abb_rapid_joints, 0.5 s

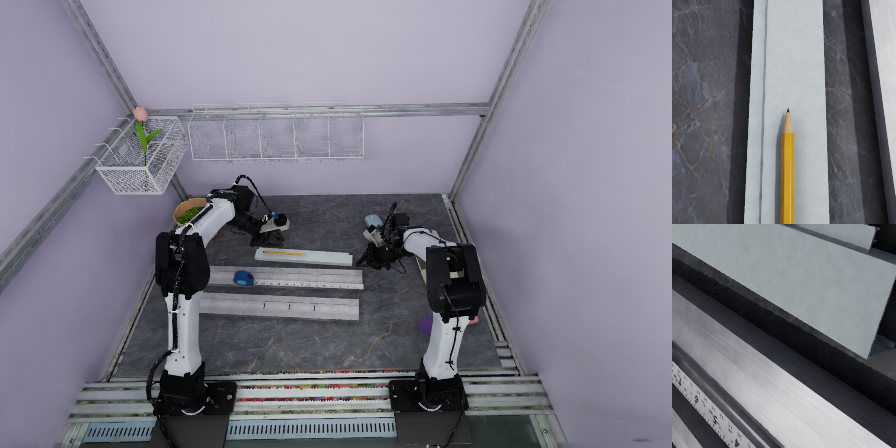R joints 6 111 72 -39 -48 4, 366 -141 71, 6 75 -66, 12 -66 -74, 0. L joints -9 132 113 -66 43 85, 442 121 96, -4 -69 -73, -100 8 -3, 23. Camera -123 -58 877, 63 -1 -77, -1 -100 0
T_ROB_R: MoveAbsJ [5.7,111.2,71.9,-39.4,-47.8,4.2], vmax, fine, tool0;
T_ROB_R: g_MoveTo 0.0;
T_ROB_L: MoveAbsJ [-8.9,131.6,113.0,-66.0,42.7,85.4], vmax, fine, tool0;
T_ROB_L: g_MoveTo 23.0;

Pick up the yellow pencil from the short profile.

T_ROB_R: MoveAbsJ [3.2,113.2,74.2,-45.1,-48.4,-2.3], vmax, fine, tool0;
T_ROB_L: MoveAbsJ [-9.5,134.5,112.3,-63.6,43.9,85.2], vmax, fine, tool0;
T_ROB_L: g_MoveTo 23.1;
